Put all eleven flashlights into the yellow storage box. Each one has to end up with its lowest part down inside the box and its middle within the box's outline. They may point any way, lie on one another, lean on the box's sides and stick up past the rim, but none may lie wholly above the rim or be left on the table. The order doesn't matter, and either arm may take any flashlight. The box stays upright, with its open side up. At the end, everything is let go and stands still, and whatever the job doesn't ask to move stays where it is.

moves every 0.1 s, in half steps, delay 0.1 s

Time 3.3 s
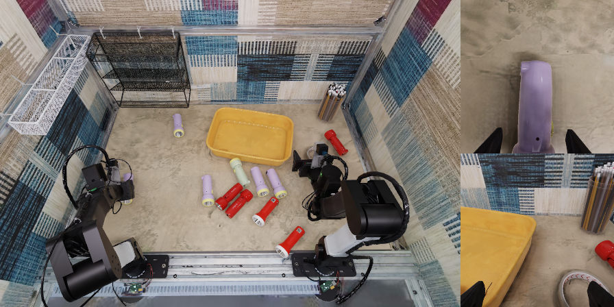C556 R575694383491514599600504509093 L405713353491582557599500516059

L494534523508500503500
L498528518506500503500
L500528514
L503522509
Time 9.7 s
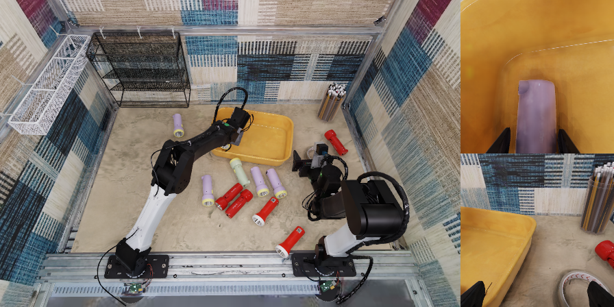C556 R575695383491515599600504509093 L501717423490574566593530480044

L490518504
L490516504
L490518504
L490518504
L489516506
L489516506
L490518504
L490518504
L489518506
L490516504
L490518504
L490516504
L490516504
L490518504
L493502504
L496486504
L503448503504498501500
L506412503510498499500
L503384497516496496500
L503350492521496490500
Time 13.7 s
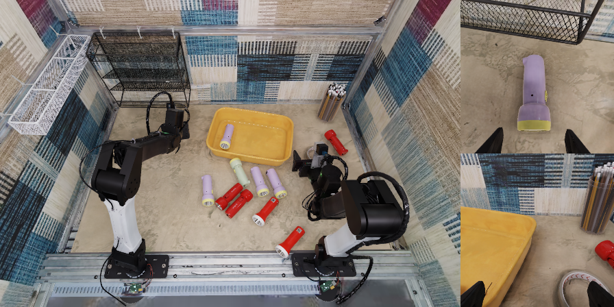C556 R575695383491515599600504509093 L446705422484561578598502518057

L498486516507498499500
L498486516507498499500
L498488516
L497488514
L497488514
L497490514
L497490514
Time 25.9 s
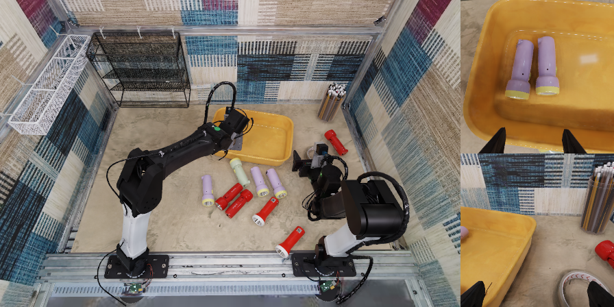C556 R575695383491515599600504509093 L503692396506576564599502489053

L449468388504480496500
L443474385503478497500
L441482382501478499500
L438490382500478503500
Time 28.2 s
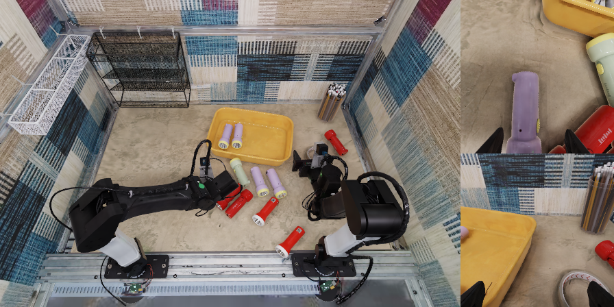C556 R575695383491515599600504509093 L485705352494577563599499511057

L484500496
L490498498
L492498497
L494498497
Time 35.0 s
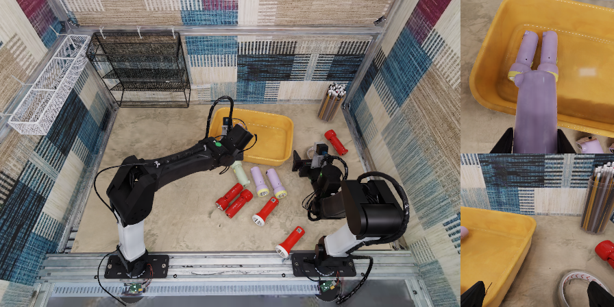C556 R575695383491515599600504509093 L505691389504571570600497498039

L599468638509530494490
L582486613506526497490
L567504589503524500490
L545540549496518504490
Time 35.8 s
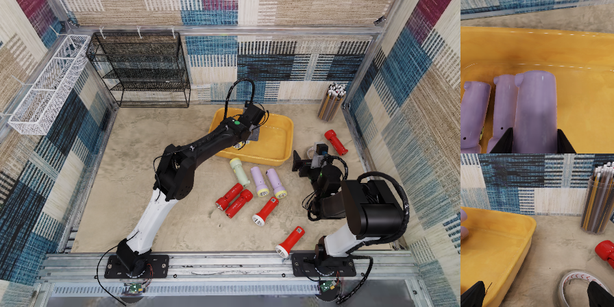C556 R575695383491515599600504509093 L521704416511573567598501483039

L515564510494504500490
L515540513
L517524514502504493490
L518512516506504492490
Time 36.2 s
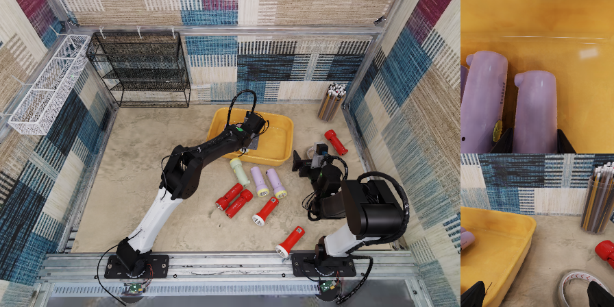C556 R575695383491515599600504509093 L521718415508578562598505481039

L517510514506502492490
L515510513506502492514
L513508510504502493508
L513508507503502494507
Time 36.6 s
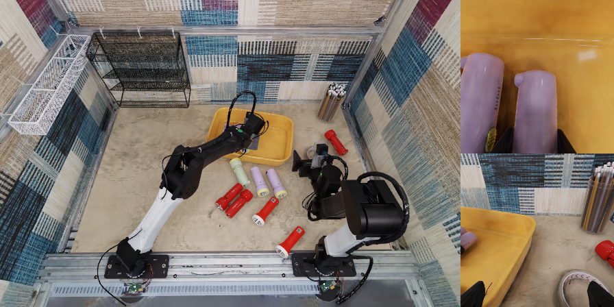C556 R575695383491515599600504509093 L522719416509577563598503481044

L511506506
L511506506
L510506504
L510506504
L510506504
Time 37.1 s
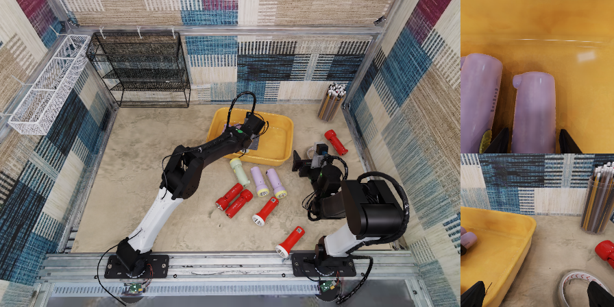C556 R575695383491515599600504509093 L522719416510576564598503481047

L510506504
L510506504
L510506504
L510506504
L507504504
L507502502
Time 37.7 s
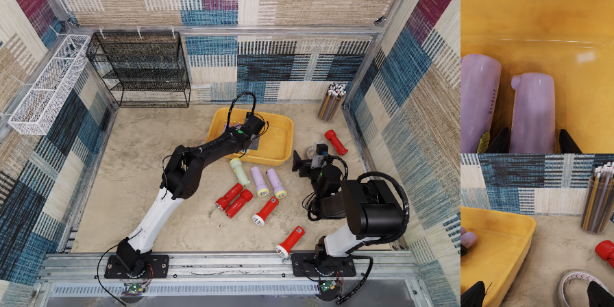C556 R575695383491515599600504509093 L522720416510576564598503481047

L506500503
L504498501
L504498501
L504498501
L504498501
L504498501
L504498501
L504498501
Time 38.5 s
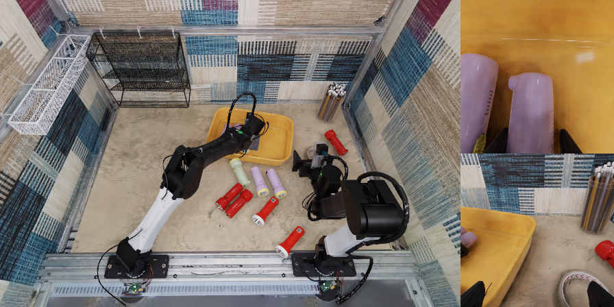C556 R575695383491515599600504509093 L523720416511576564598502481047

L503496503
L503494503
L503492503
L503492503
L503478503
L503462503
L503422503509502494500
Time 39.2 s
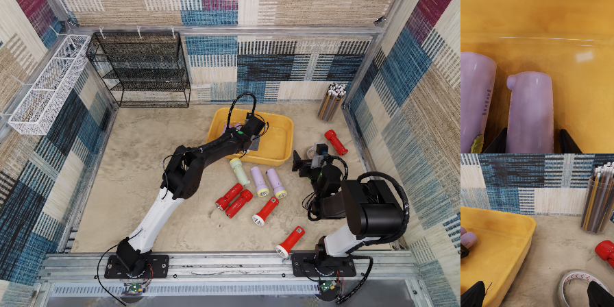C556 R575695383491515599600504509093 L523720417511576564598501481047

L500390500513502490500
L485356493519500488500
L472314488524498482500
L445312481526498483500
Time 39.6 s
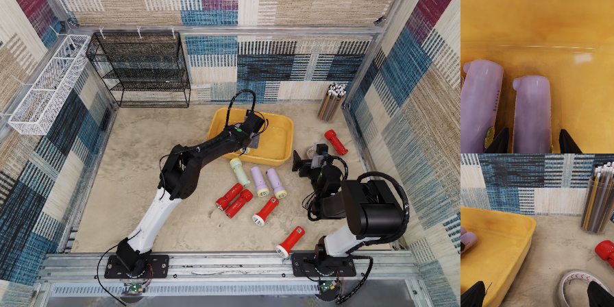C556 R575695383491515599600504509093 L522713415513575565598500480047

L423334475523496486500
L400388466516494493500
L393432462510494496500
L393458456509496497500
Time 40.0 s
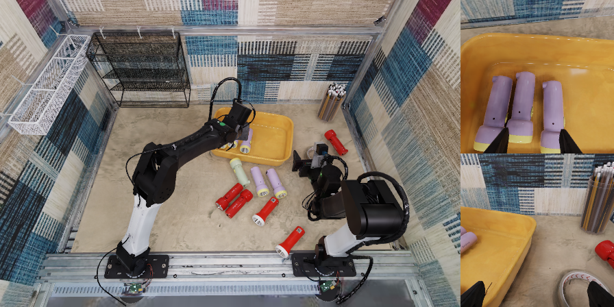C556 R575695383491515599600504509093 L509693410514569571598497483047

L396462456509498497500
L400454458510498496500
L402446459511498494500
R487500493496504501500 L400448458510498496500
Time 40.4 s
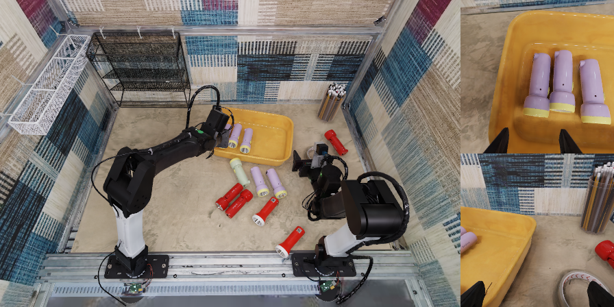C556 R575695383491515599600504509093 L490694402510571570599499486047

R475500488490508504500 L399454456509498497500
R444502471477516508495 L397462455507498499500
R427506459466526511495 L397468452506498500500
R406518444449540514482 L399472451503500500500
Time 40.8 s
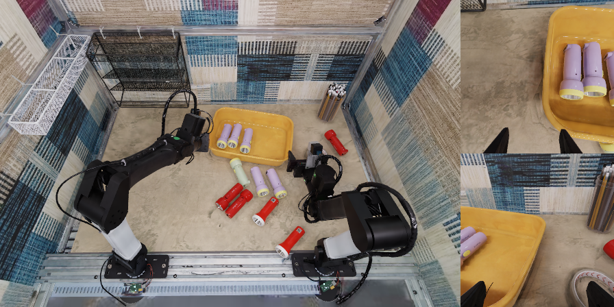C556 R567692381490517598599506509090 L472691395508570571599499490047

R406534435432554513485 L400472449503500500500
R409552421421564510477 L400476446501502501500
R423562410415572505484 L399482442500502503500
R422566397414574500480 L402488439
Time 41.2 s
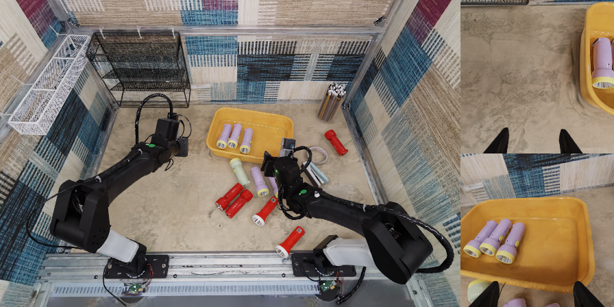C556 R543687375493535593598519500067 L456689389505570571600500493047

R411558386414574500488 L403492438496504501500
R400544377415574502494 L421494445496506501500
R393532370415576502500 L438496451497506500500
R403532369417572500500 L472508463497508500500
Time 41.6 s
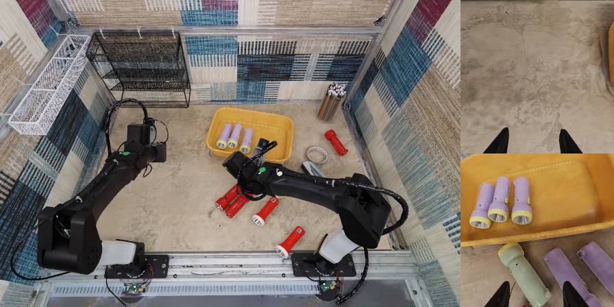C556 R519692366509569572592521468048 L436688382501571571600501498047

R415536367418568499500 L492520472497508500500
R463558385431556492500 L504514482499508499500
R508572405444544485500 L504504487501506499500
R536568434459530481500 L506492494504504499500
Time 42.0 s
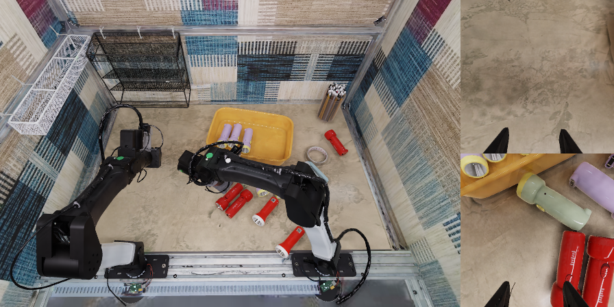C556 R496697354516589542579514440048 L434691378503573568600501495047

R530554459475518486500 L503490494506504500500
R526530475485510487500 L503490494
R527516482490506487500 L503490494
R526512486493504487500 L501488496
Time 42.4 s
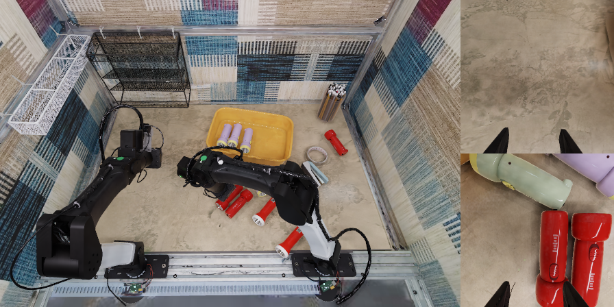C556 R497704349521593530574505432048 L434692378503573568600501494047

R527510488495502486500 L501488496
R528510489495502486500 L501488496
R528510489495502486500 L501488496
R528510489495502486500 L501488496
R528510489495502486500 L501488496
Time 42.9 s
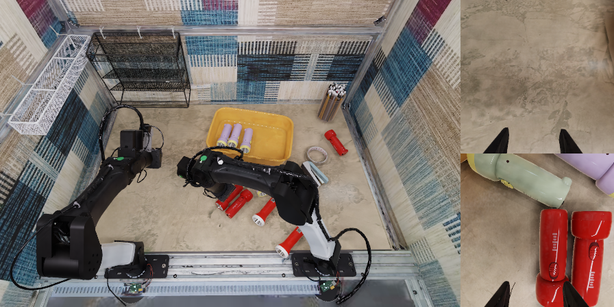C556 R497704348520594529573505432048 L434691378504573568600501494047

R528510489495502486500 L500490497
R528510489495502486500 L500496500
R526510489495500486500
R524508490495500486500
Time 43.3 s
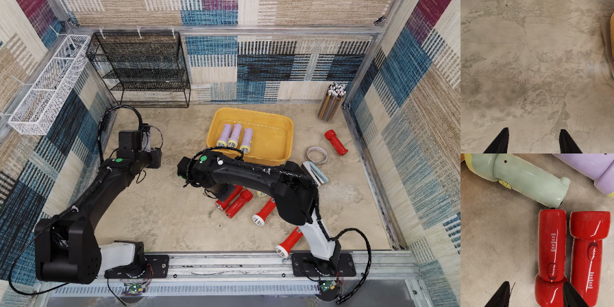C556 R497705348521593529572505431048 L434690378504571570600501493047

R524508490495500486500
R524508490495500486500
R523508492494500489500
R523506492494500489500
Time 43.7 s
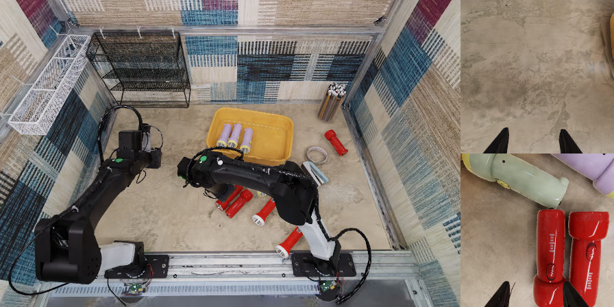C556 R498705348522593528572504431048 L434690378504571570600501493047

R520506492496500490500
R517506492496500490500
R516506493496500490500
R517506495496500490500
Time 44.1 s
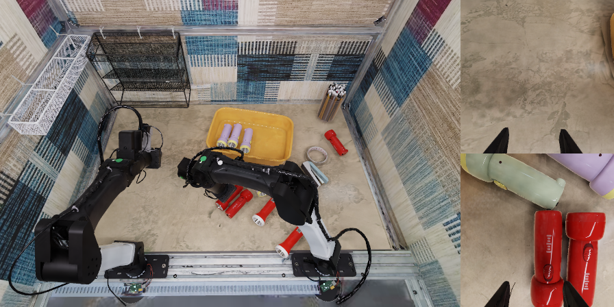C556 R499705348523593528573503431048 L434690378504571570600501493047

R516504496497500491500
R514502495497500494500
R514502495497500494500
R513502496497500494500
R511500494497500494500
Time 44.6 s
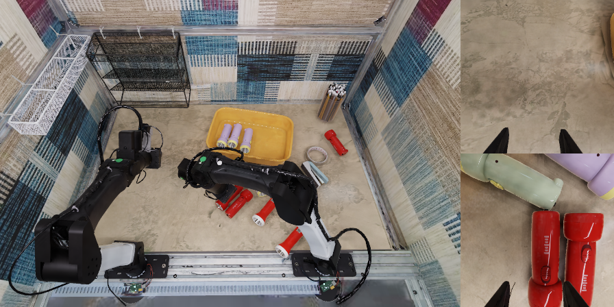C556 R499706347524593527573501431048 L434690378504571570600501493047

R511500494497500494500
R511500494497500494500
R513500496497500494500
R513500496497500494500
R510500496
R510500496
R509500497
R509500497
R507500496
R507500496
R507500496
R509500497
R509500497
R507500499
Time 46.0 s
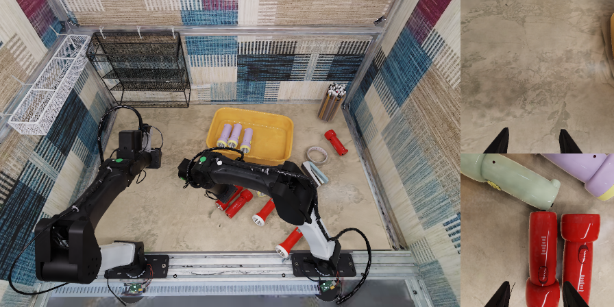C556 R500706347525593527573500431048 L434690378504571570600501493047

R506500497
R506500497
R506512500
R506524500500498497500
R507546504
R508562509
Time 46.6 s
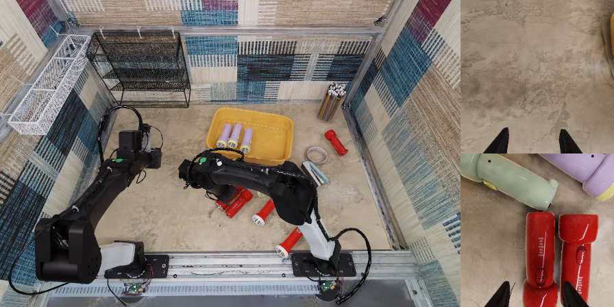C556 R500706347526593526573499431048 L434690378504571570600501493047

R503558514
R498550516
R493540515
R496536513
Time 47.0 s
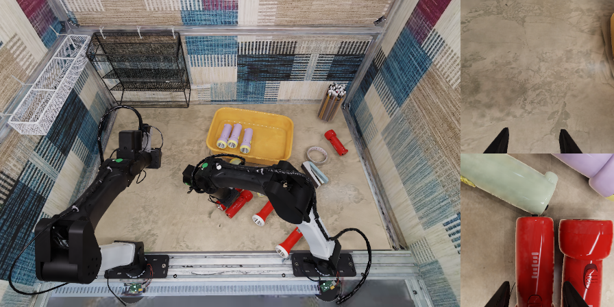C556 R502715347528593525572497431048 L434690378504571570600501493047

R498536513
R501534513
R501524510
R500516508
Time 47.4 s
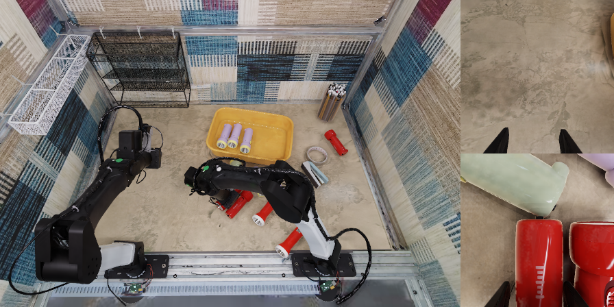C556 R502720348526593526572499431048 L434690378504571570600501493047

R500508506
R500508506
R501508504501498499460
R503506503500498497460
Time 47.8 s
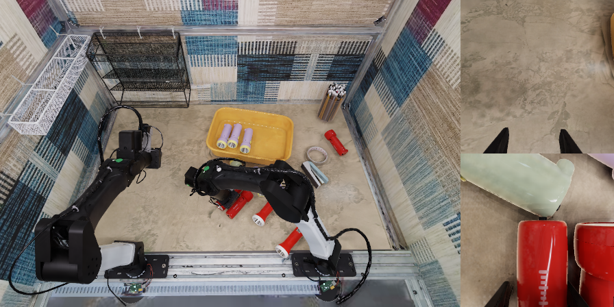C556 R502721348526593526572499431042 L434690378504571570600501493047

R503508503500498497466
R503508503501498499466
R503508503501498499466
R503508503
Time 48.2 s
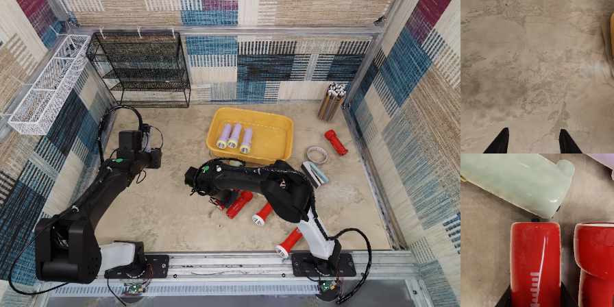C556 R502721348526593526573499431035 L434690378504571570600501493047

R503508503
R503508503
R503508503
R503508503
R501508504
R503508503
R503508503
R503508503
R501508504
R503508503
R503508503
R503508503
R500492500
R499478499
R494438497
R493398496
R497362514501492499490
R512348524501488499490
R540362556499478496490
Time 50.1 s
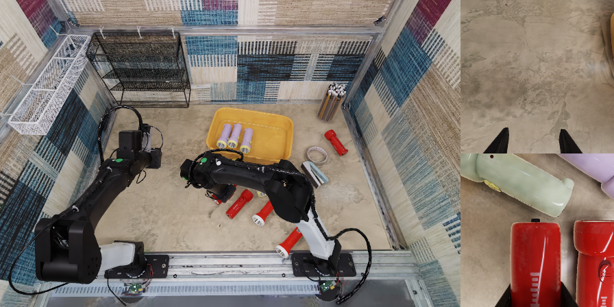C556 R499709350524593527573500432035 L434690378504571570600501493047

R565378587500472494490
R585412621500466494490
R589440637501458496490
R580456645503452497490
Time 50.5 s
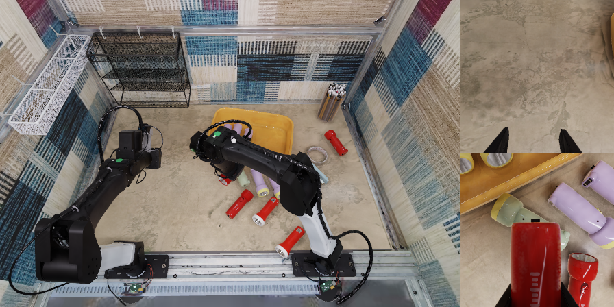C556 R508697365524594526579497439035 L434690378504571570600501493047

R566460651506448503490
R553460655507446507490
R547470660507444507490
R541488648506446506490
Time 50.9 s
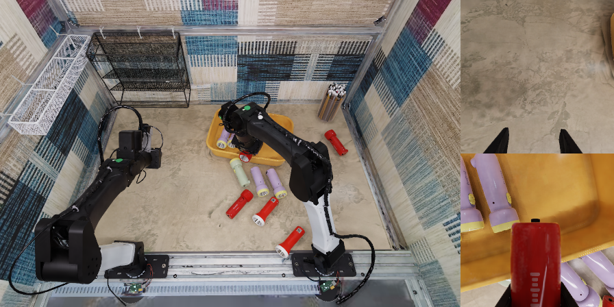C556 R522693385520594528587496451035 L434690378504571570600501493047

R535498633504450501490
R521514599504458501490
R509526578506464503490
R495558541504474504490
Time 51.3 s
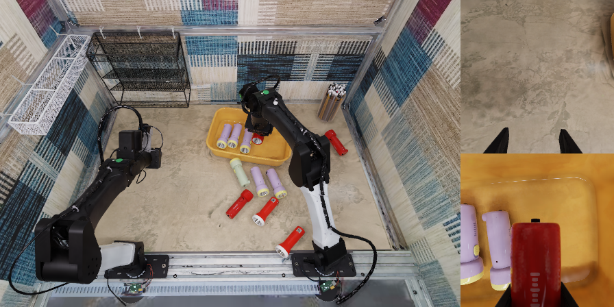C556 R534696408514594530595496469035 L434690378504571570600501493047

R485582531508482506490
R483590522508488506490
R480566531515492510490
R475530544522496512490
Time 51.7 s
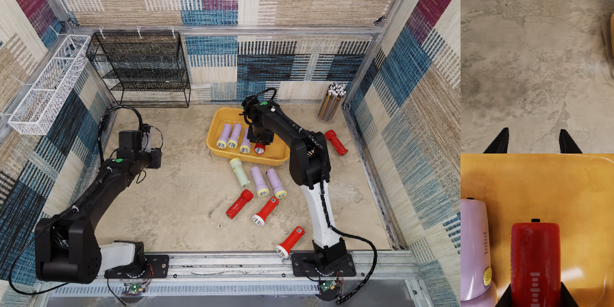C556 R536712406514596524597492477035 L434690378504571570600501493047

R477518542521496510490
R478510538518498510490
R483512531515498507490
R486508525511498506514
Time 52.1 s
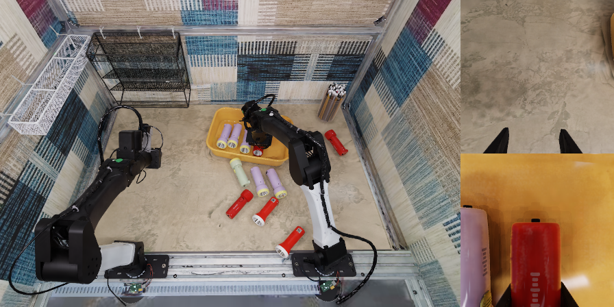C556 R534719409511595529597495478035 L434690378504571570600501493047

R487504521510498504510
R488500520508498506509
R490498515507498504500
R491500514507498504500
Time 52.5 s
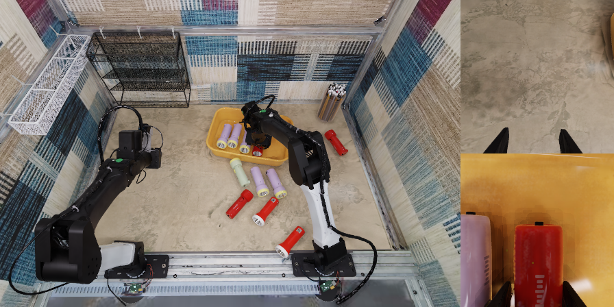C556 R534720410510594531597497478045 L434690378504571570600501493047

R490500513506498503500
R491498514506498503500
R491496514507498504500
R491496514507498504500
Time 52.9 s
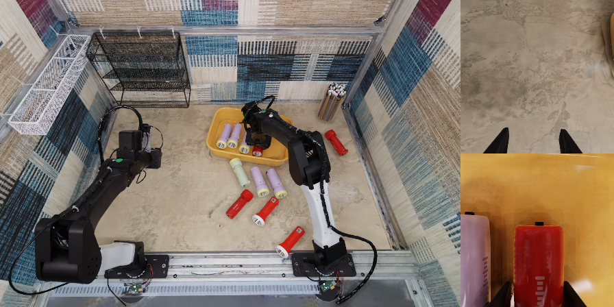C556 R534720410510594531597497478045 L434690378504571570600501493047

R491496514507498504500
R490494513506498503500
R490494513506498503500
R491494511506498503500
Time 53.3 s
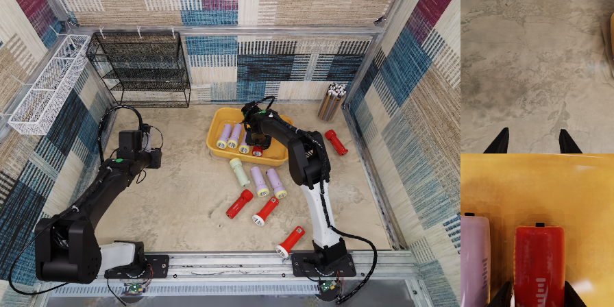C556 R533720410510594532597497478045 L434690378504571570600501493047

R493494513506498503500
R493494513506498503500
R493494513504498504500
R493494510
R493494510
R490494510
R490494510
R490494510
R490494510
R490478510
R493464510
R491424506
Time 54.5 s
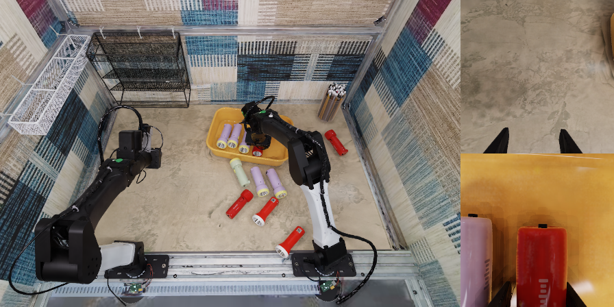C556 R533720411509594532598498478045 L434690378504571570600501493047

R492388497504500501500
R486366469501506501500
R482356436501512501500
R469378388499520501500
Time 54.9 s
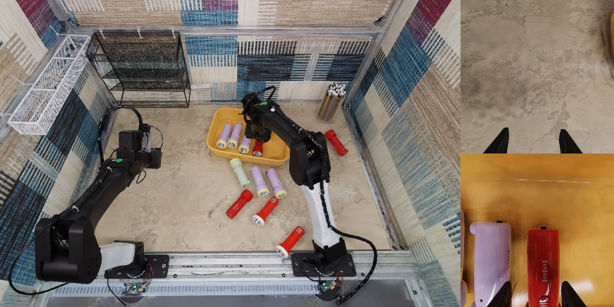C556 R532710412509594533598499478045 L434690378504571570600501493047

R459396358500528500500
R458432337500536500509
R461462331499542499509
R465478333500546500510
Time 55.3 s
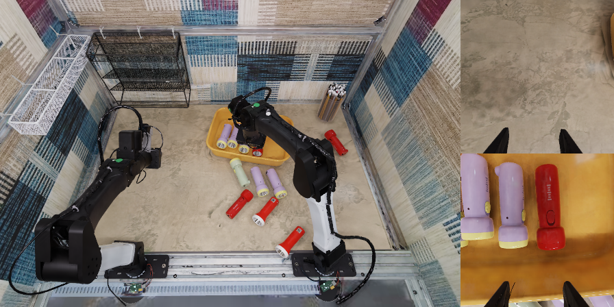C556 R523696389511595530595499469051 L434690378504571570600501493047

R467478340503548500506
R468474341504550501500
R468470341506552503500
R475480351504550501500
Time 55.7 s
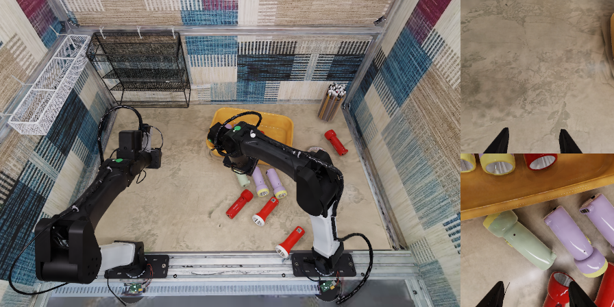C556 R513696363516596525589497454058 L434690378504571570600501493047

R483492363504548501500
R497520397504542499500
R507544424504536499500
R513542459504528501500
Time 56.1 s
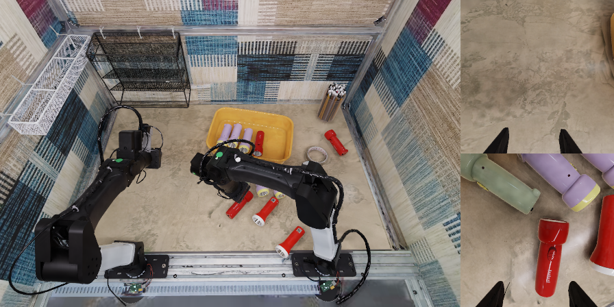C556 R508700342521595522579496439058 L434690378504571570600501493047

R507534485506518506500
R499510499507512507500
R494496500506506506500
R497488500504504504500
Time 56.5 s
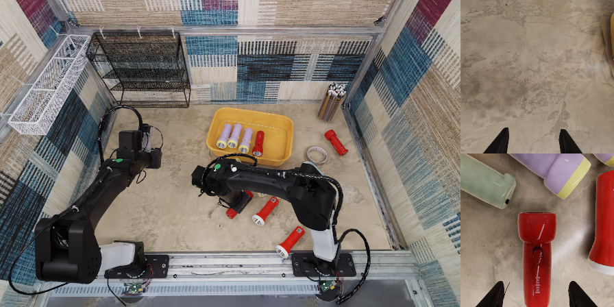C556 R509707339523595520574496433058 L434690378504571570600501493047

R500486497
R501486496
R504486496
R503486497
R503486497
R504486496
R504486496
R504486496
R504488496
R504486496
R506500494501498501500
R507514493501494501500
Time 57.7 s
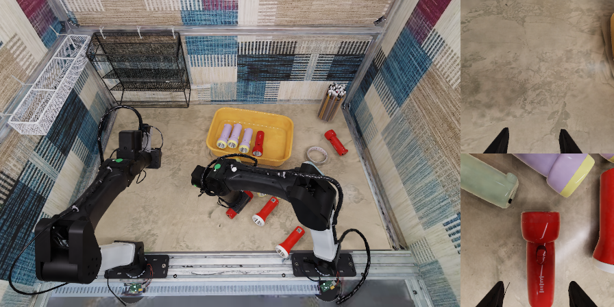C556 R509707339522595521573498432058 L434690378504571570600501493047

R510540496501494501500
R506556503503494503500
R500552508504496504500
R496544513504496504500
